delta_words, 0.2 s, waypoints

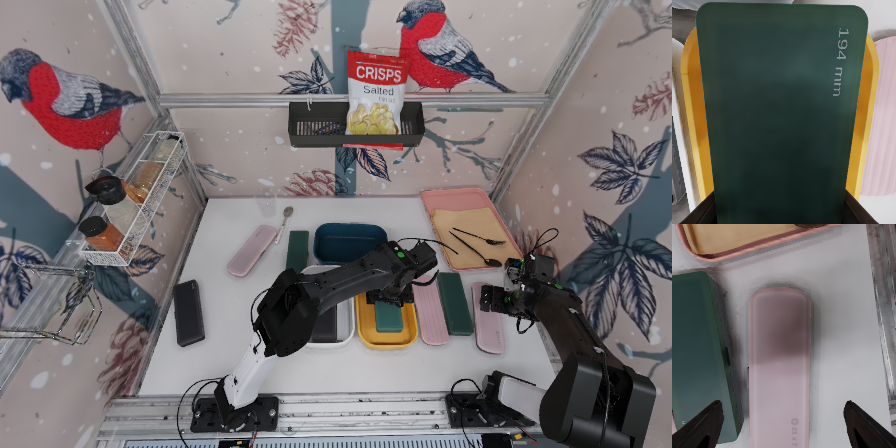R 458 791 374, 9 93 36, 98 -1 -22, 90. L 141 764 385, 3 98 22, 100 -4 0, 69. Camera 882, 0 77 64, 100 -1 0

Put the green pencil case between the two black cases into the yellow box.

R left 1 down 2 away 1 tipleft 1 open 1 L down 4 away 3 tipaway 1 tipleft 2 close 41
